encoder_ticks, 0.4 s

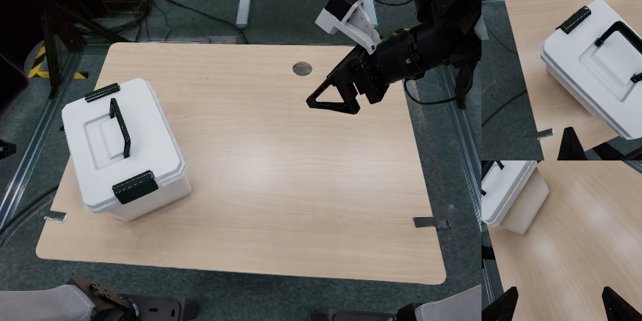R joints 3 101 90 -66 -42 -45, 363 -97 211, 13 68 -72, 82 -48 -30, 86. L joints 57 86 77 -77 37 67, 231 396 205, 51 -30 -80, -26 -95 18, 0. Camera 45 6 584, 44 6 -90, 7 -100 -4
2085,3198,3071,1300,1569,1533,86,2691,3031,2920,1167,2464,2814,0

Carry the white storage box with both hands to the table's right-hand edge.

2147,3343,3133,1310,1429,1360,85,2766,3125,2883,1173,2551,3012,0
